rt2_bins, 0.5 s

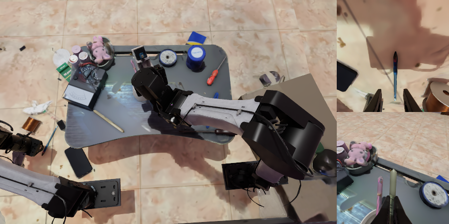R 379 60 364, 84 26 -47, 31 -95 1, 7. L 202 551 74, -1 -1 -100, 44 90 -1, 32. Camera 64 30 966, 25 -6 -97, -12 -99 3

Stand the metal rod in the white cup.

0 122 130 116 129 127 128 255 128 128 128 128 128 128 169
